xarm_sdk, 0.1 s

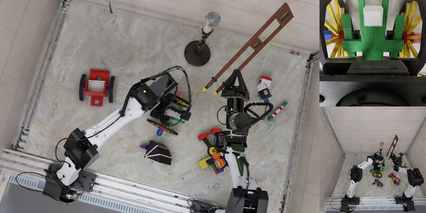R 529 -218 249, 98 17 5, -14 58 80, 10. L 353 -37 120, -11 -51 -85, 98 -20 -1, 36. Camera 236 -15 1139, 13 3 -99, 24 -97 0
right.set_servo_cartesian([528.5, -218.2, 248.7, 86.5, 36.4, 97.9])
right.set_gripper_position(93)
left.set_servo_cartesian([352.6, -37.2, 120.3, -179.3, 31.6, 78.9])
left.set_gripper_position(339)

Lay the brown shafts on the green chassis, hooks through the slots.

right.set_servo_cartesian([528.5, -218.0, 248.6, 86.5, 36.3, 98.0])
right.set_gripper_position(0)
left.set_servo_cartesian([351.6, -39.9, 116.5, -179.2, 32.8, 78.5])
left.set_gripper_position(214)
